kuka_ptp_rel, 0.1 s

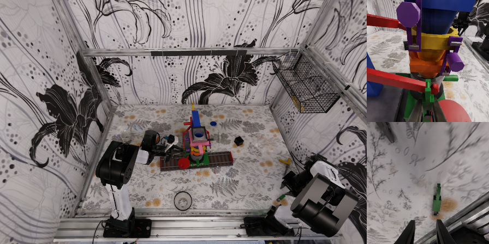R joints -43 78 43 -61 -6 14, 141 -416 60, 1 14 -99, -85 -53 -8, 29. L joints -13 110 44 33 71 25, 323 65 111, 4 -98 -21, -99 -6 8, 12. Camera -129 58 897, 64 0 -77, -1 -100 -1

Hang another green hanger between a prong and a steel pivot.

R: PTP_REL {A1 -0.04, A2 0.03, A3 0.00, A4 0.04, A5 -0.05, A6 0.12}
R: GRIP(30.5)
L: GRIP(0.0)
